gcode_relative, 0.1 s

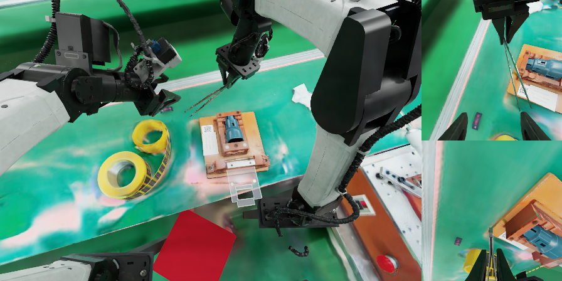R 377 -168 119, -3 21 -98, -90 -43 -7, 11. L 353 -5 182, 27 -72 -64, -96 -26 -12, 57. Camera 51 -18 559, 36 -11 -93, -28 -96 1

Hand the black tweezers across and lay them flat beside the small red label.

T1 G91 G1 X0.6 Y0.7 Z-0.4 A-0.2 B0.0 C-0.6 S0.0
T2 G91 G1 X2.1 Y-7.5 Z-5.7 A0.0 B0.0 C0.0 S58.3
